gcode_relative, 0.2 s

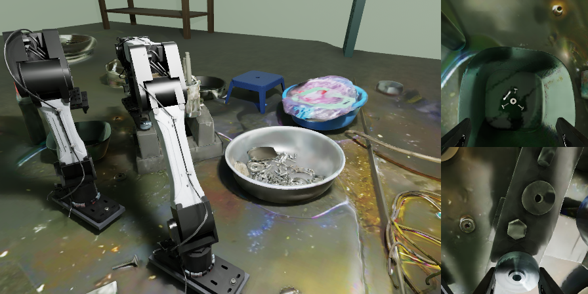R 254 198 171, 12 16 -98, 92 -39 5, 42. L 172 466 176, 34 44 -83, 80 -59 1, 88. Camera -295 -432 565, 73 45 -52, 53 -85 0

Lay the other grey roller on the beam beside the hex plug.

T1 G91 G1 X-0.3 Y-0.6 Z-6.1 A-0.1 B0.1 C0.0 S36.9
T2 G91 G1 X0.0 Y0.0 Z0.0 A0.0 B0.0 C0.0 S87.2
